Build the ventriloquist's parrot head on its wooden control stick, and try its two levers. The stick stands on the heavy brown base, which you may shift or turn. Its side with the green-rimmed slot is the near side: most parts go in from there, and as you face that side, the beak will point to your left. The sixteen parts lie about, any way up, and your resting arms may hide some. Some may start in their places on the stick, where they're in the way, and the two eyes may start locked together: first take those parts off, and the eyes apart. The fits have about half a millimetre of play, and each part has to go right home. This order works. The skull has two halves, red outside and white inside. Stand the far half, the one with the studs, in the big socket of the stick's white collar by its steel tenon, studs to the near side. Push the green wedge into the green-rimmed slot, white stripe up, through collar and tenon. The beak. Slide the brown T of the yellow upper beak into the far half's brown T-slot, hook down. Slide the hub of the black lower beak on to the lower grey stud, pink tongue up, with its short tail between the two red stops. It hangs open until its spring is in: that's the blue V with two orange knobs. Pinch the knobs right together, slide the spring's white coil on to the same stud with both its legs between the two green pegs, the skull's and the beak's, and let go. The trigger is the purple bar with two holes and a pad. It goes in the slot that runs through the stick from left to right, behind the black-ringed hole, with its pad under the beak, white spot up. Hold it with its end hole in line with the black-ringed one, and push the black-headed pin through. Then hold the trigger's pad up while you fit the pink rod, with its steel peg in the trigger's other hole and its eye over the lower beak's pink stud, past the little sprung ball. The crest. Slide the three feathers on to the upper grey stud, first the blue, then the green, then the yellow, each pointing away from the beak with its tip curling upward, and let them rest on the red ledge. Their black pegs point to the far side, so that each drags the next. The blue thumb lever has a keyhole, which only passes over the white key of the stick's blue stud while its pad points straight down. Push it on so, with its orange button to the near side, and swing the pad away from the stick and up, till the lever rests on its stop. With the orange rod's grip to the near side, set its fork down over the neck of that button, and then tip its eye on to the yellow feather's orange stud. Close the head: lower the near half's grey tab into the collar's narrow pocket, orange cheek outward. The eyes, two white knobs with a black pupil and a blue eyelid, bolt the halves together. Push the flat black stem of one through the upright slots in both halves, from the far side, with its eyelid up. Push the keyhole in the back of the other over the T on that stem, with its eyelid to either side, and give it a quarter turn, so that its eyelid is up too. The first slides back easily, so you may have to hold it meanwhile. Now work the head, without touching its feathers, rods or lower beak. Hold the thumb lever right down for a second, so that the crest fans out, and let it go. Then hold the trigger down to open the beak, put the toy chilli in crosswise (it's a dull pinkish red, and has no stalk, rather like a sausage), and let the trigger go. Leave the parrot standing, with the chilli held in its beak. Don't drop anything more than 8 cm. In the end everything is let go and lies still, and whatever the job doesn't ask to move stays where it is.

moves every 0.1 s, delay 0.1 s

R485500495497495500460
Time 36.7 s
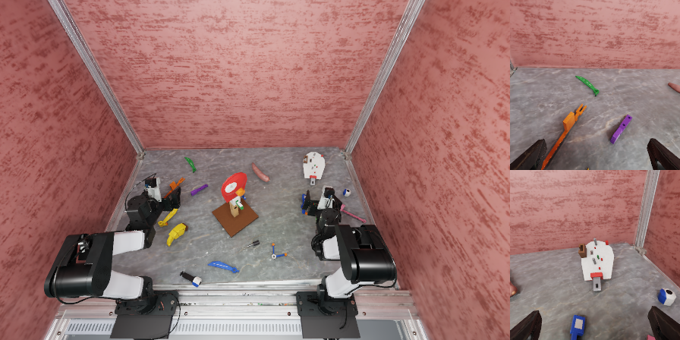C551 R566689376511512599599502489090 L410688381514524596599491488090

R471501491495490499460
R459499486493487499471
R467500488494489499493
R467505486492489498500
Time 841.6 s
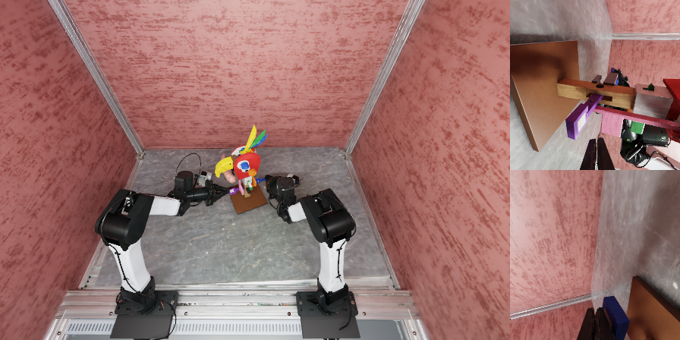C551 R512698404462526589509596476000 L471697384588530536527404511000

R500525491496500497500
R500523491496501497500
R501521491495501497500
R501517491495501498500
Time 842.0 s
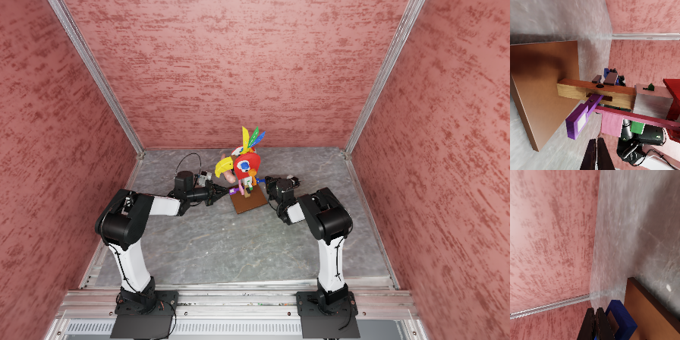C551 R512701404462526589510597476000 L471697384588530536527404511000

R501516491496501498500
R500516491496501498500
R500516491496501498500
R500515492495500498500
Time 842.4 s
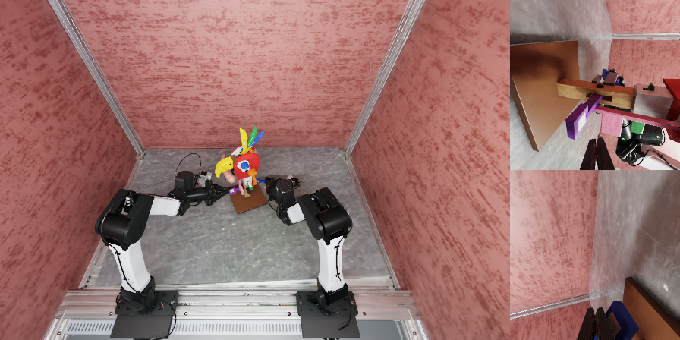C551 R512701404462526589510596475000 L471697384588530536527404511000

R501511494496500498500
R501511495496500498500
R501511495496500498500
R501511496496500498500
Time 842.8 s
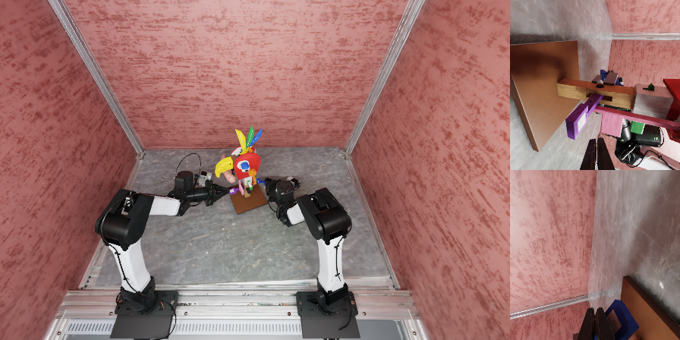C551 R512702403462526589510596476000 L471697384588530536527404511000

R501511496496500498500
R501511496496500498500
R501510496496500498500
R500510496496499498500
R500509497496499499500
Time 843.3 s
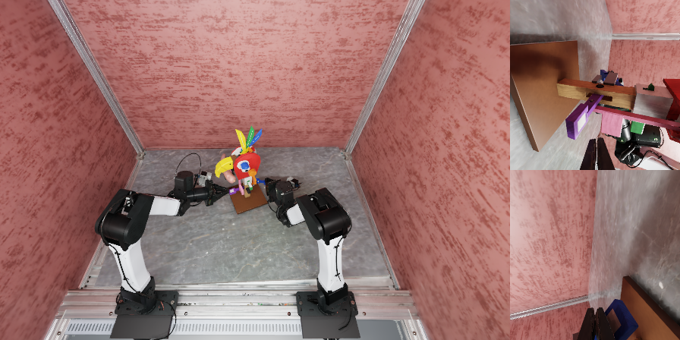C551 R512702403463526589510597476000 L471697384588530536527404511000

R500509497496499499500
R500509497496499499500
R500509497496499499500
R500508497496499499500
R500509497496499499500
R500511496495499498500
R500514495494498498500
R502510493491499497500
R504505492489499496500
R503494492489500496500
R501483494493500497500
R497473495497500499500
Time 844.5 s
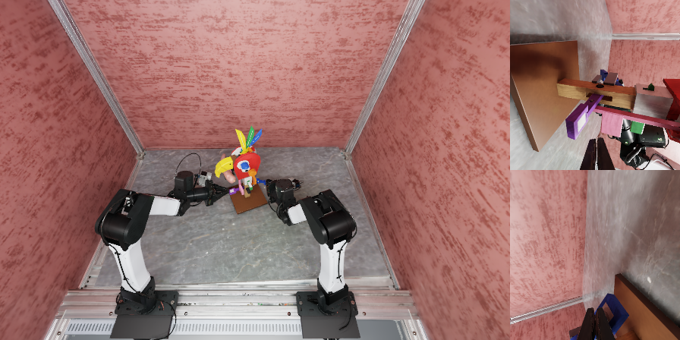C551 R513703401465535587513594467000 L471697384588530536527404511000

R492461496
R489449495506498503500
R488438495511497506500
R494429496515498508500
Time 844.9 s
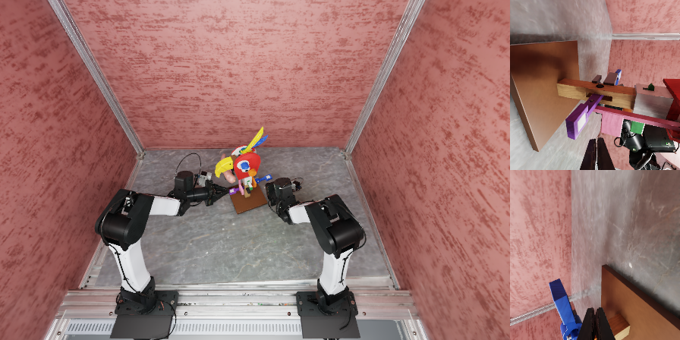C551 R513702396466546582518589458000 L471697384588530536527404511000

R500427494517499509500
R499437498516500508500
R496447504515499507500
R494455509514499507500
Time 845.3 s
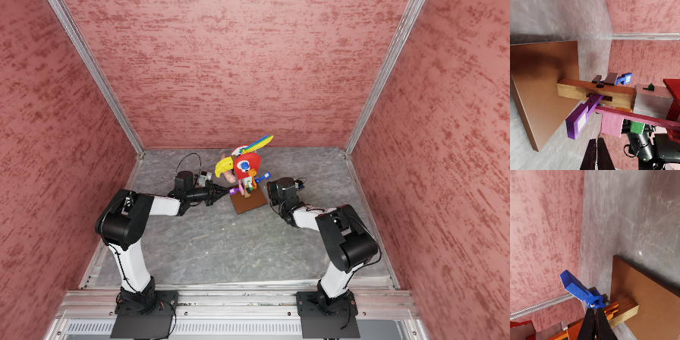C551 R514693391465543583517591461000 L471697384588530536527404511000

R495458510513500507500
R495457511513500507500
R495457511514500507500
R495457511513500507500
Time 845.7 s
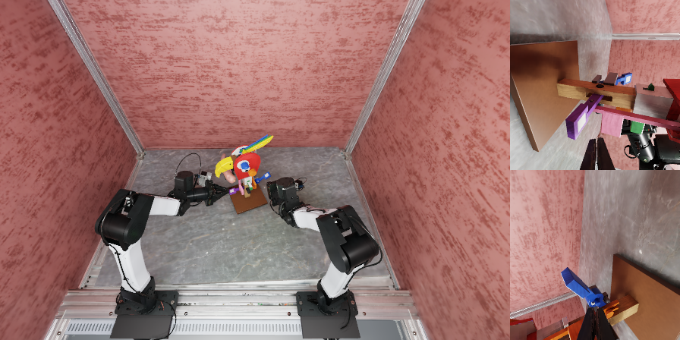C551 R514693391465543583517590461000 L471697384588530536527404511000

R495460511513500507500
R495467510511500506500
R497477508508500504500
R498488504504500502500
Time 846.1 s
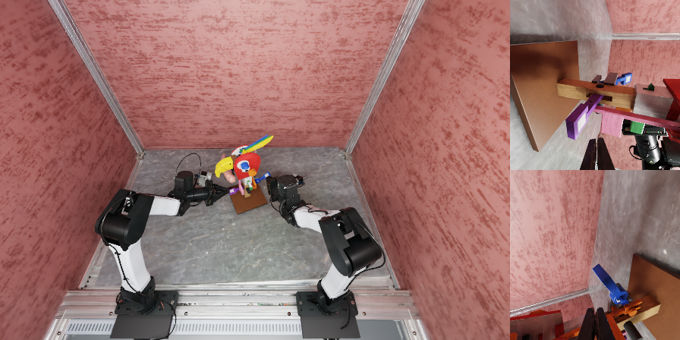C551 R513685393463534587513594469000 L471697384588530536527404511000

R499495502
hold
hold
hold
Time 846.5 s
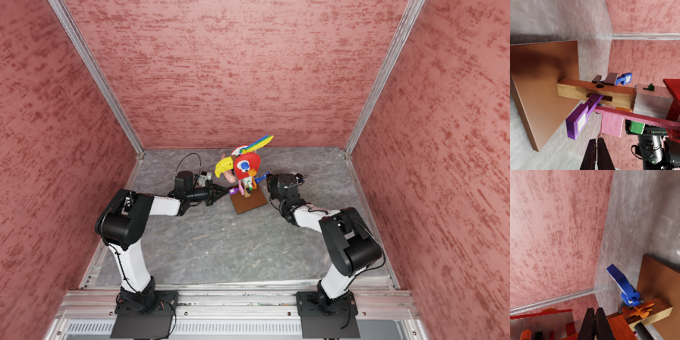C551 R512683394463530588512595472000 L471697384588530536527404511000

hold
R500500495500499496540
R501498490500497492540
R500497485500496488538
R500501481499495485514
R500509479497495483507
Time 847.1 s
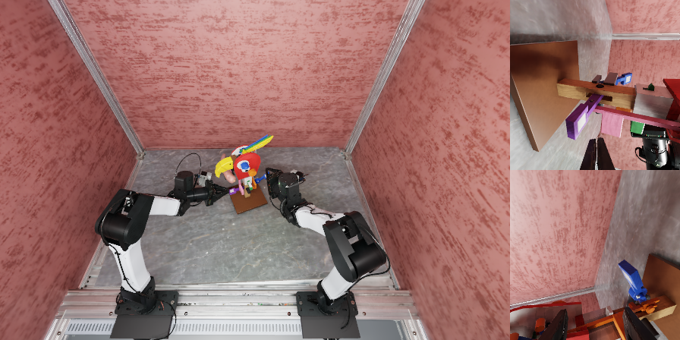C551 R512678392462529588516596476048 L471697384588530536527404511000

R502516479495495481500
R503519479494496480500
R505520479494497479500
R505519479495497479500
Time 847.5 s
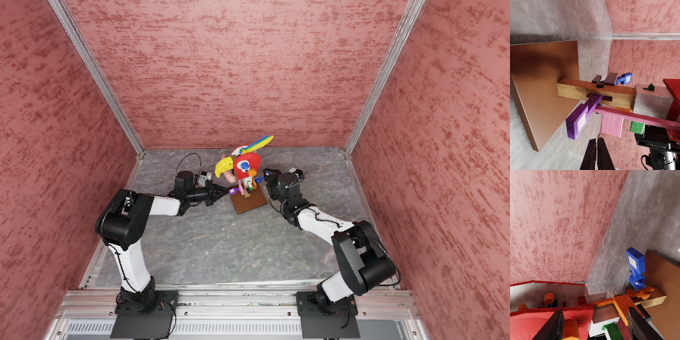C551 R510675387460532586529593478052 L471697384588530536527404511000

R506518480495497479500
R507517480495497479500
R507517481495497479500
R504510478498495476500
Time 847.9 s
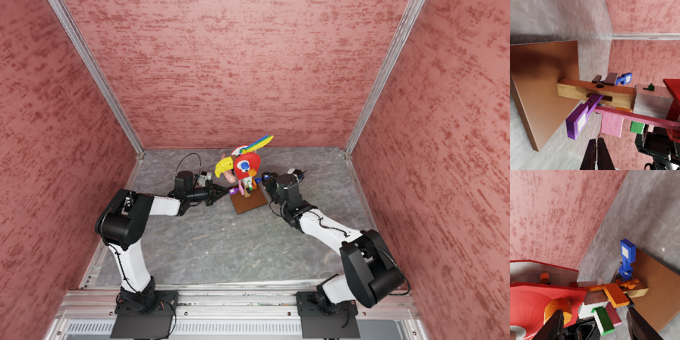C551 R510675382461538584543588480052 L471697384588530536527404511000

R501503477500493473500
R499496477502492471500
R498492479504491470500
R498494480504492469500
